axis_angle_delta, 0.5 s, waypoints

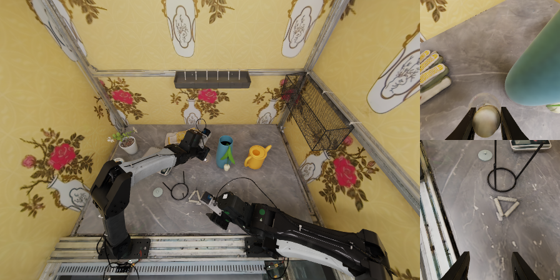R 123 -63 133, 32 61 -72, 89 -45 2, 46. L 427 -35 144, 59 -45 -67, -61 -80 -1, 27. Camera -60 -59 800, 64 0 -77, -1 -100 -1

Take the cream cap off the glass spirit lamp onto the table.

right position: -0.2 -0.1 0.9; rotation: 0.69 0.72 0.09 1.1; gripper: 4.5
left position: -9.3 -3.8 -4.2; rotation: -0.22 -0.25 -0.94 11.5; gripper: 0.0
